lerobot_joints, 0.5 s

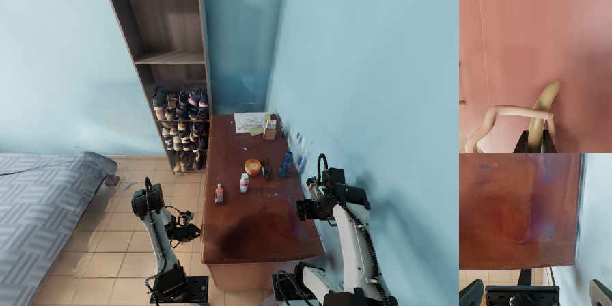R joints -15 63 67 -80 -4 -14, 196 -269 200, 25 0 -97, 0 -100 0, 92. L joints 24 143 46 -7 55 24, 255 190 -135, 20 -81 -55, 2 -56 83, 12. Camera -96 43 839, 70 -1 -72, -2 -100 0
{"right_j1.pos": -14.8, "right_j2.pos": 63.1, "right_j3.pos": 67.5, "right_j4.pos": -80.3, "right_j5.pos": -3.7, "right_j6.pos": -14.2, "right_grip.pos": 98, "left_j1.pos": 23.7, "left_j2.pos": 143.0, "left_j3.pos": 45.8, "left_j4.pos": -6.9, "left_j5.pos": 55.4, "left_j6.pos": 23.7, "left_grip.pos": 12}

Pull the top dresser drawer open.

{"right_j1.pos": -14.8, "right_j2.pos": 63.1, "right_j3.pos": 67.5, "right_j4.pos": -80.3, "right_j5.pos": -3.7, "right_j6.pos": -14.2, "right_grip.pos": 98, "left_j1.pos": 36.6, "left_j2.pos": 143.0, "left_j3.pos": 56.2, "left_j4.pos": -24.9, "left_j5.pos": 46.5, "left_j6.pos": 38.8, "left_grip.pos": 0}
